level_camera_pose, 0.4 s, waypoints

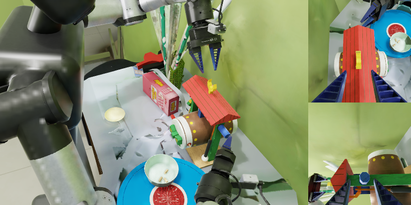R 244 632 509, 49 0 87, 0 100 0, 44. L 188 474 704, 22 78 -58, -94 1 -33, 46. Camera 851, 0 67 75, 100 0 0
R561658377549500587500600500044 L547619426522578442406501467046

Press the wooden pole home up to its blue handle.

R560657373549500587500600500052
